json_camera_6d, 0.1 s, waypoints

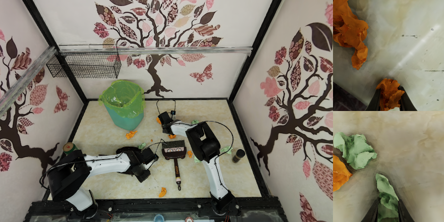R 37 120 1060, 10 9 99, 99 12 -11, 29. L -127 352 865, 11 57 81, 65 58 -49, 25. Camera 901, 0 -65 -76
{"right": {"position": [0.037, 0.120, 1.060], "rotation": [0.126, -0.989, 0.081, 0.987, 0.116, -0.112], "gripper": 0.029}, "left": {"position": [-0.127, 0.352, 0.865], "rotation": [0.752, -0.583, 0.308, 0.650, 0.580, -0.491], "gripper": 0.025}}

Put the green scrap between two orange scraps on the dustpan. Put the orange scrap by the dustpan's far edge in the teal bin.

{"right": {"position": [0.038, 0.092, 1.021], "rotation": [0.126, -0.988, 0.092, 0.987, 0.115, -0.115], "gripper": 0.000}, "left": {"position": [-0.128, 0.319, 0.826], "rotation": [0.753, -0.581, 0.309, 0.650, 0.586, -0.484], "gripper": 0.000}}
